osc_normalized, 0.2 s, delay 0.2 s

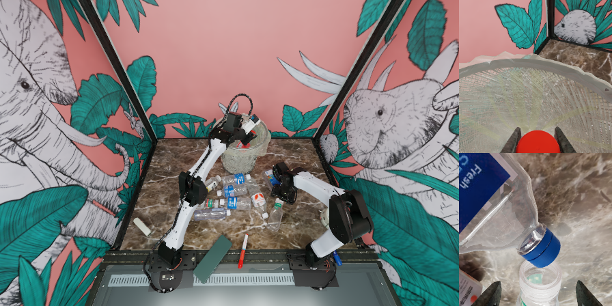R 264 -209 52, 0 0 -100, -40 -91 0, 66. L 537 -70 263, 49 -73 -48, -86 -51 -10, 28. Camera -101 61 890, 63 -1 -78, -1 -100 0

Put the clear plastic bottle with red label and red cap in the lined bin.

[0.003, -0.003, -0.029, -0.010, -0.003, 0.003, -0.44, -0.002, 0.004, -0.031, 0.013, 0.013, -0.004, 0.49]
